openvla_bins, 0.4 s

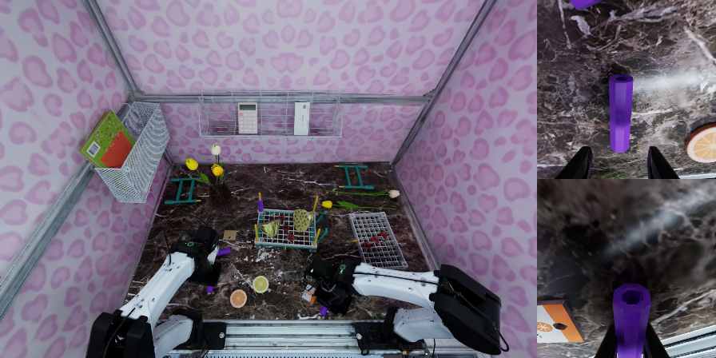R 193 424 776, -9 73 67, 82 44 -37, 19. L -203 345 796, 1 63 78, 99 10 -10, 44. Camera 886, -1 -63 -77

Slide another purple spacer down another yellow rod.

131 125 121 126 130 126 0 128 128 128 128 128 128 123
